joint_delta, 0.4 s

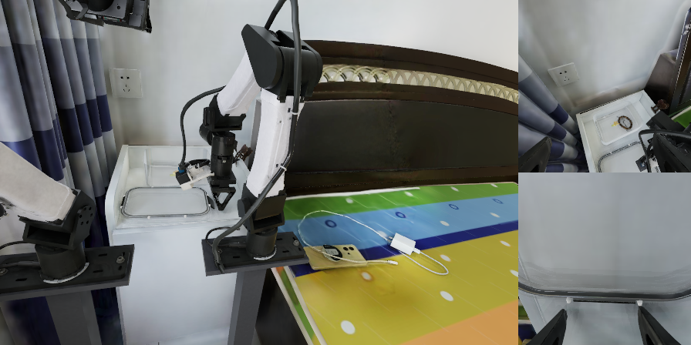R joints 15 88 41 -45 0 -77, 208 -124 19, -2 1 -100, 100 4 -2, 64. L joints -21 55 86 -57 -1 0, 248 90 422, 85 -31 -43, -34 -94 0, 92. Camera -413 -2 431, 84 -31 -44, -28 -95 14

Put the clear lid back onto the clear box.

R505499506498508506501
